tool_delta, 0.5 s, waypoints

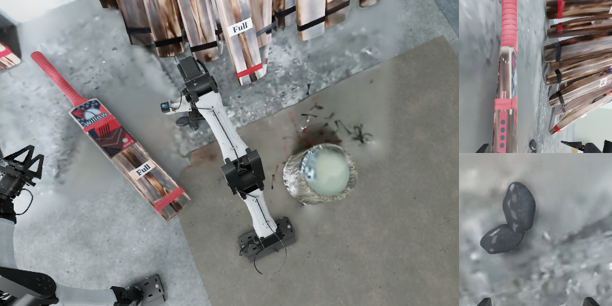R -120 838 310, -24 96 11, -20 -16 97, 63. L -614 781 137, 28 32 91, 22 -94 26, 65. Camera 947, 0 98 18, 100 0 0

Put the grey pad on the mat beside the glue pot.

R517491525514518504499 L500500500500500500501
